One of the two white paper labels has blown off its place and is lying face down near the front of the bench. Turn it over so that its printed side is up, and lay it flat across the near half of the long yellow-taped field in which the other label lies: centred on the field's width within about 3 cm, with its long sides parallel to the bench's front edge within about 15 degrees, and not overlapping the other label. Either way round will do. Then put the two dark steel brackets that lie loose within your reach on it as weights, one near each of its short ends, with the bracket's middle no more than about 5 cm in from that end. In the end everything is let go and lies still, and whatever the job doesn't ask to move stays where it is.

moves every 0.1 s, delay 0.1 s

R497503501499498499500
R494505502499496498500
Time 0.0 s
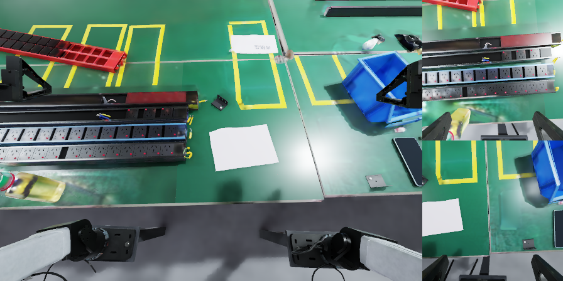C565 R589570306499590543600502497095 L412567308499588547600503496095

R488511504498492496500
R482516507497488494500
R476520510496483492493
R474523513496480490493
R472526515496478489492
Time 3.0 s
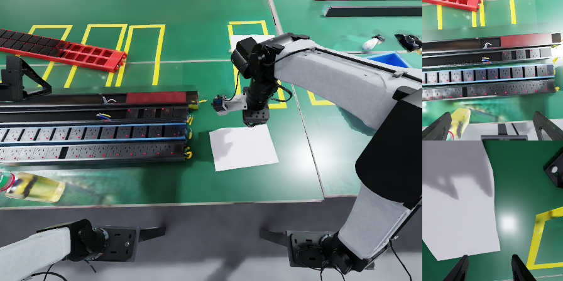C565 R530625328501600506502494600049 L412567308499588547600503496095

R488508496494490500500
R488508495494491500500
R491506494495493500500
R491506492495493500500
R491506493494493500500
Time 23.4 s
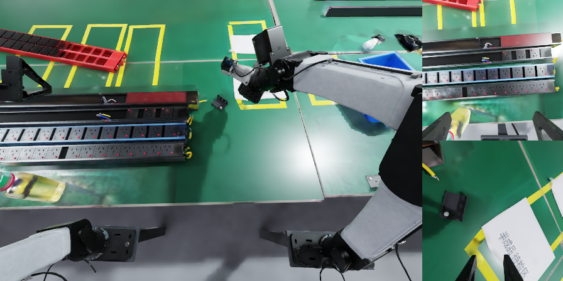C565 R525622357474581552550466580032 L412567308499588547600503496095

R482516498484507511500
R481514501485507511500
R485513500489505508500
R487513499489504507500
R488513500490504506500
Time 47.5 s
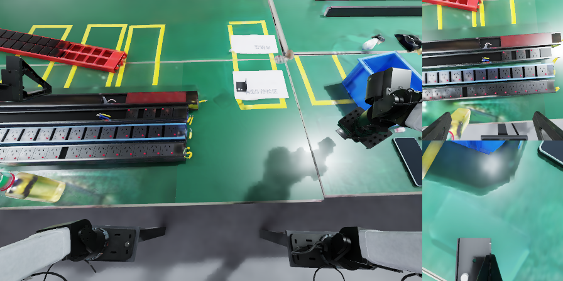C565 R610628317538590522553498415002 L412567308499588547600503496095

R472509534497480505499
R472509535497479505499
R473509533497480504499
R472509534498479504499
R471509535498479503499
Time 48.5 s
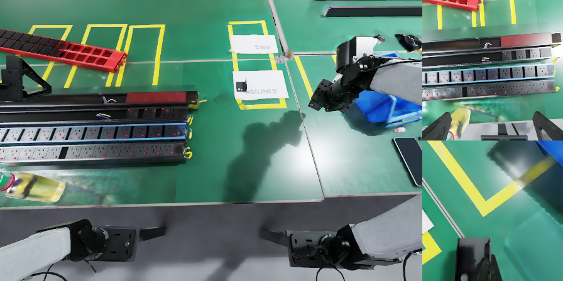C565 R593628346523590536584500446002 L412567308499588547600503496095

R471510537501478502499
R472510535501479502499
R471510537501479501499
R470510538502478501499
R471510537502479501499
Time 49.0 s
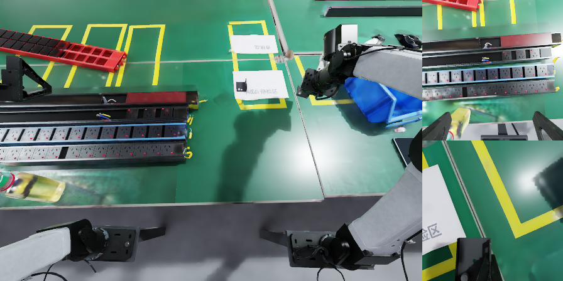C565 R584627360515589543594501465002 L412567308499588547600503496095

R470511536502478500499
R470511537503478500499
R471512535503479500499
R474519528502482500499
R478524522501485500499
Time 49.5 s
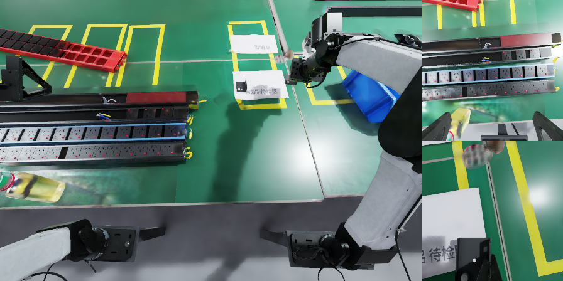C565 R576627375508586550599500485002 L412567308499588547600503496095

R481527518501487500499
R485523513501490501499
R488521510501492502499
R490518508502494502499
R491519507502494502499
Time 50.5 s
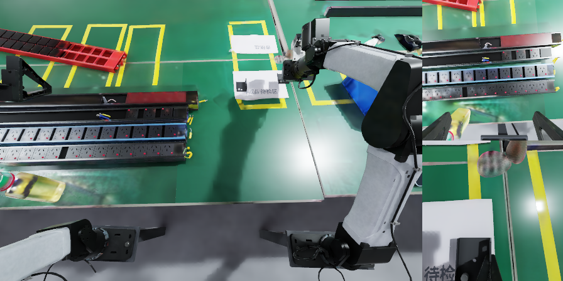C565 R573633381505584553600497495002 L412567308499588547600503496095

R492526499498496503499
R492523498498496503499
R492521498498496503499
R492520498498496503499
R492520498498496503499
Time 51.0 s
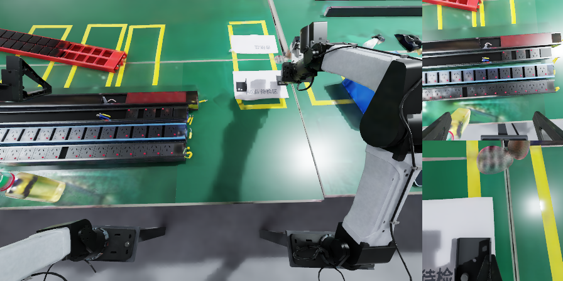C565 R573635381505585553600498495002 L412567308499588547600503496095

R492520498498496502499
R493519497498496502499
R495513498498497501499
R497505500
R498498502
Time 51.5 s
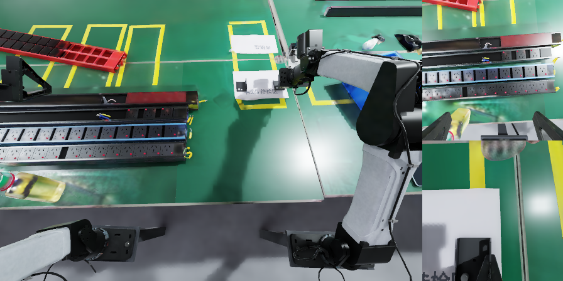C565 R571641379501586551600500498002 L412567308499588547600503496095

R499496502
R499496502
R500496501
R501496501
R501496501
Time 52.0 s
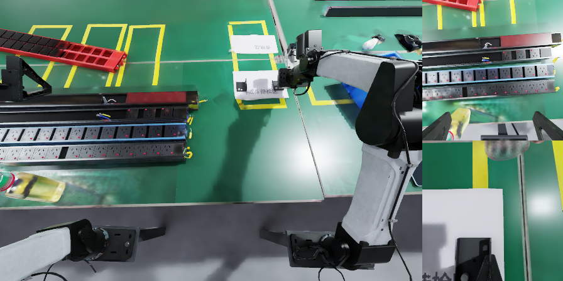C565 R571641380501586551600500499002 L412567308499588547600503496095

R501497501
R501497501
R501497501
R501497501
R501497501
R501497501
R500497501501500500531
R500498501500500500531
R500498500500500500521
hold
R501501498
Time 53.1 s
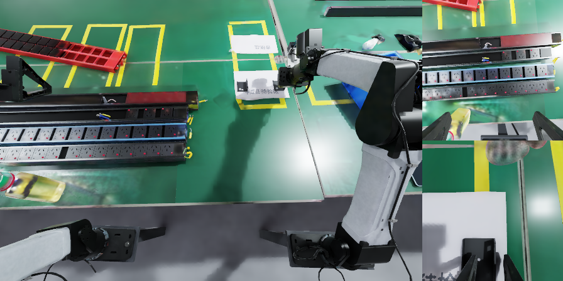C565 R570640380500585552600500499032 L412567308499588547600503496095

R501501498
R501497495
R501492493
R501479486
R501465479
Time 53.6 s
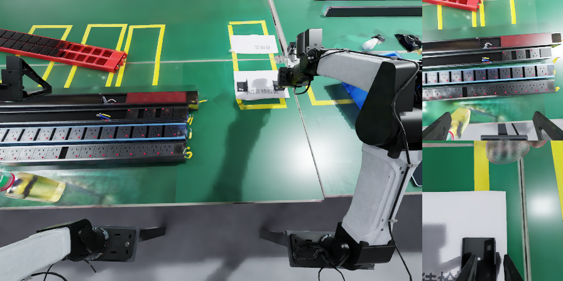C565 R570640380500586551600500499032 L412567308499588547600503496095

R501451472501500500509
R500443469501500500509
R499447469500501500532
R498455468498501500527
R498474472496500500524
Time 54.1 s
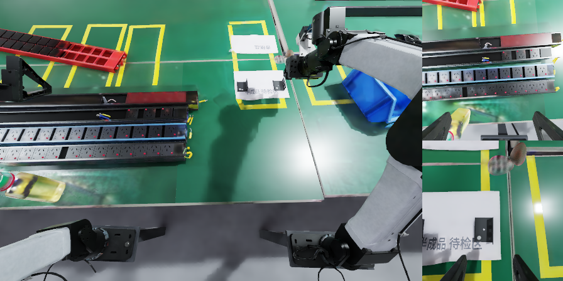C565 R571619372500584555600500499061 L412567308499588547600503496095

R499487475495500500511
R500499482495501500506
R500504486496501500500
R499504490497501500500
R499502492
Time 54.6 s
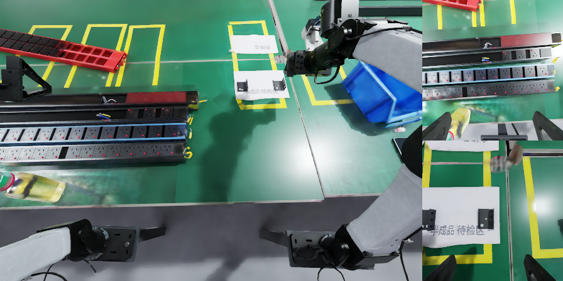C565 R570614367500585553600500500078 L412567308499588547600503496095

R499500494
R499500494
R500499495
R500499497
R500498499
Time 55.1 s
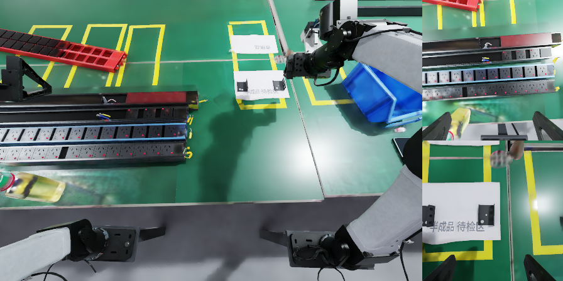C565 R570614366500586551600500499078 L412567308499588547600503496095

hold
hold
hold
hold
hold
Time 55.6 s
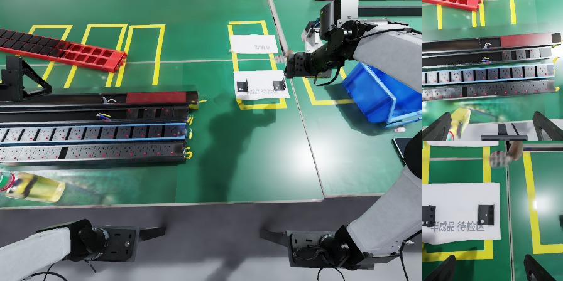C565 R570614365501586552600500499078 L412567308499588547600503496095

hold
hold
hold
hold
hold
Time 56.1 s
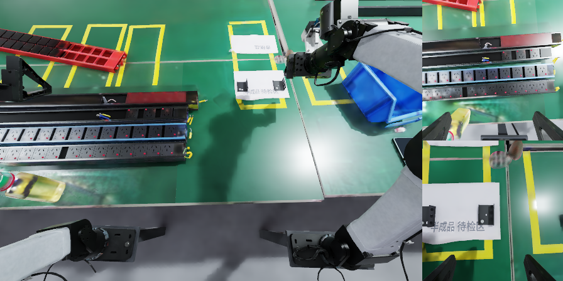C565 R570614365501586552600500499078 L412567308499588547600503496095

hold
hold
hold
hold
hold
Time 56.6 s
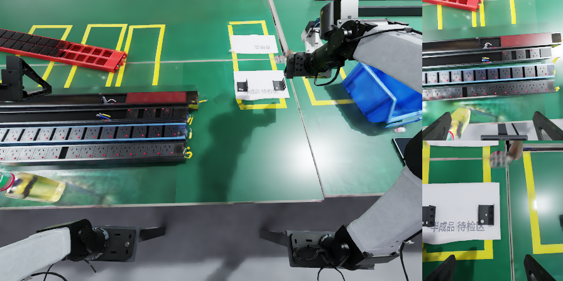C565 R570614365501586552600500499078 L412567308499588547600503496095

done
